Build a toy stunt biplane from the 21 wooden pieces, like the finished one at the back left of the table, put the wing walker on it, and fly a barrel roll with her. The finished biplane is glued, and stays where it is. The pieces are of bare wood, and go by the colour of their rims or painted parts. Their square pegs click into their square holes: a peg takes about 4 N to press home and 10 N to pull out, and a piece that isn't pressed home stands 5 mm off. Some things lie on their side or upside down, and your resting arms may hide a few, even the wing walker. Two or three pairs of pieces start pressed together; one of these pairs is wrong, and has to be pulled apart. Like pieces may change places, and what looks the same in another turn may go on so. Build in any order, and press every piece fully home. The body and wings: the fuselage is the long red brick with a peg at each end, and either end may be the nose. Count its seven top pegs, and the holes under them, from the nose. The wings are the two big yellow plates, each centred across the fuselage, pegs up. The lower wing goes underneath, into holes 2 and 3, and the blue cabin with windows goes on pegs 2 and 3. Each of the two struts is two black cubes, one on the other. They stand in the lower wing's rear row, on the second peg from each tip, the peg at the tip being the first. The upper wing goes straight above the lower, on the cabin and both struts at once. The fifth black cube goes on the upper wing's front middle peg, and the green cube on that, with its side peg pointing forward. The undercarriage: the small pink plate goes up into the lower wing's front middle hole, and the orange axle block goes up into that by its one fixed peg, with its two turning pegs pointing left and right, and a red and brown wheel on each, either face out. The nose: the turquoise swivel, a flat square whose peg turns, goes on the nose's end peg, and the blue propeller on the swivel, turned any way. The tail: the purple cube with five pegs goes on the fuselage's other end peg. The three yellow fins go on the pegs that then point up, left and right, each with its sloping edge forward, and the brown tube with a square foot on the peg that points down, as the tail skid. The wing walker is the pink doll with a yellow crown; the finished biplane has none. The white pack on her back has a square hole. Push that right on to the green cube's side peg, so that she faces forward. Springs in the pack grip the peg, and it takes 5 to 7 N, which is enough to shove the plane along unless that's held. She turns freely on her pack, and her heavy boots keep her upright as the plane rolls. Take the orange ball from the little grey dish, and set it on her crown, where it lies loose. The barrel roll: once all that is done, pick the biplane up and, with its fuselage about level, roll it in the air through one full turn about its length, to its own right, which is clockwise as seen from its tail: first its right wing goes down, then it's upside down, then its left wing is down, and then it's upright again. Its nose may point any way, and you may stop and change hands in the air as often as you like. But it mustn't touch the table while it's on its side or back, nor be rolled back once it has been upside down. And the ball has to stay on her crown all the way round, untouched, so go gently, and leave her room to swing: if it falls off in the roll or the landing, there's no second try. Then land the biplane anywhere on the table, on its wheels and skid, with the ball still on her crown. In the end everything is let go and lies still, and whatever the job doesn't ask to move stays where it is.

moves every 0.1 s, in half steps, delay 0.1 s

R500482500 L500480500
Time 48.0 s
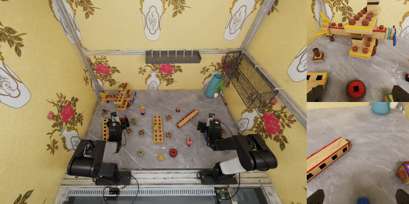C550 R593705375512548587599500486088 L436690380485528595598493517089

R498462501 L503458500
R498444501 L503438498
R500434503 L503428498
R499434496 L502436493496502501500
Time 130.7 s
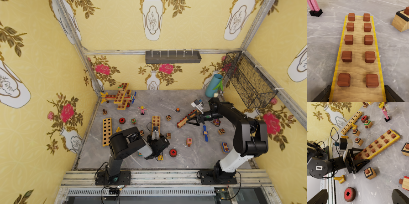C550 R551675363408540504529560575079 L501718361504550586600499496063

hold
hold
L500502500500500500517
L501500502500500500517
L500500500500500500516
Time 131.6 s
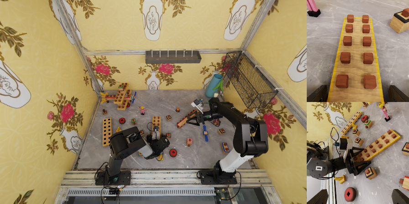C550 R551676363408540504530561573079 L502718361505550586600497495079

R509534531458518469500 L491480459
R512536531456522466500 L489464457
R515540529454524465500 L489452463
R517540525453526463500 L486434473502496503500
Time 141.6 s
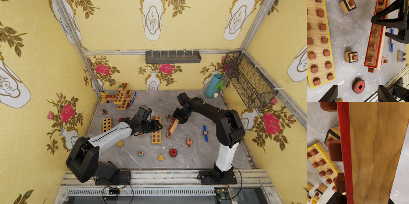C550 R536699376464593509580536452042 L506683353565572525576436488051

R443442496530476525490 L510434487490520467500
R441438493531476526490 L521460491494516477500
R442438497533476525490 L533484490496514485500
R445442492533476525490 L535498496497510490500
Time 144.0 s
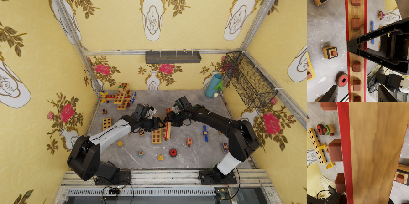C550 R518685364437576514575565487042 L510677352578561513563424485051

R499496506
R498498504
hold
hold
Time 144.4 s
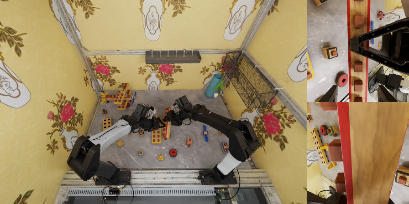C550 R518684365436575515575566489042 L510677352578561513563424485051

R502506499
R502508499
R502508499
R502508499
R502506499
R502506499
R502506499
R502504499
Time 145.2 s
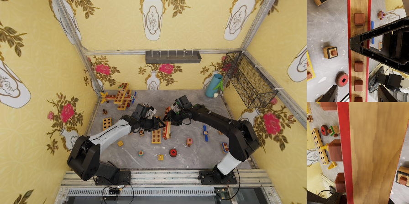C550 R518684365436575515575566489042 L510677352578562513563424485051

hold
hold
hold
hold
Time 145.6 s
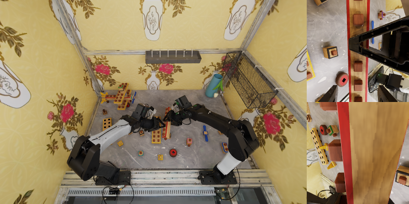C550 R518684365436576514575565488042 L510677352578562513563424485051

L508510501498498501500
L519520498
L527528502
L532530505
L522526508
L519522508
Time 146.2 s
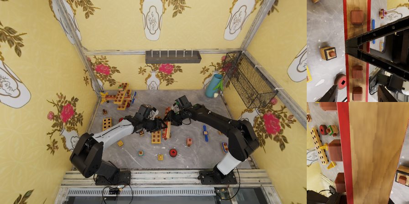C550 R518684365436576514575565488042 L515680352577563512564424485051

L519518508
L519520505
L519522505
L518518506
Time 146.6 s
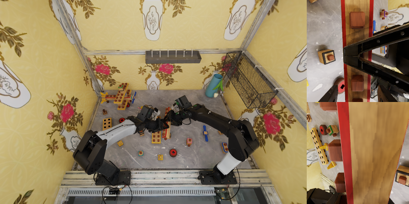C550 R518684365436576514575565488042 L517682352577563512564424485051

L518516506
L511510504502496499500
L504504505
L501502504
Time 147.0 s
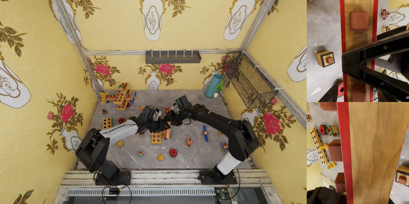C550 R518684365436576514575565488042 L519684353577563513564425485051

L500504503
L500504503499496498460
L500504503499496498460
L498504501499496498469
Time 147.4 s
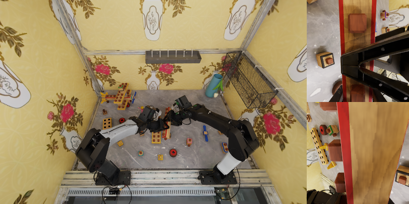C550 R518684365436576514575565488042 L519684353577562513564424485031

L498504501499496498470
L498504501500498500470
L498504501500498500470
hold
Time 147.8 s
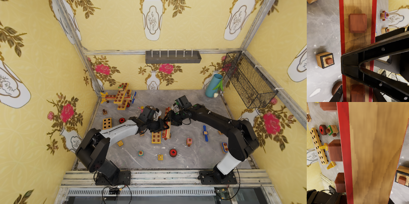C550 R518684365437576514575565488042 L519684353577562514564424486031

hold
hold
hold
R499500498500500500518 L499500498
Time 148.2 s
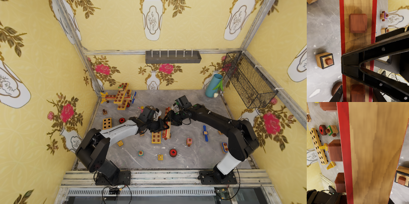C550 R518685365437576515575565489042 L519684353577562514563424486031

R499500498500500500518 L502500499
R500500500500500500516 L502498499
L503494498
R516488500 L505494496
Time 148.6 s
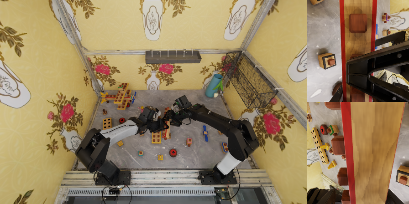C550 R518684365436576514575565488059 L518685354576563515565425488031

R527472499 L503494495500506497490
R540450499502502499500 L503494495500506497490
R550432499 L505494496500506497490
R549420507504504502500 L504498502508512504490
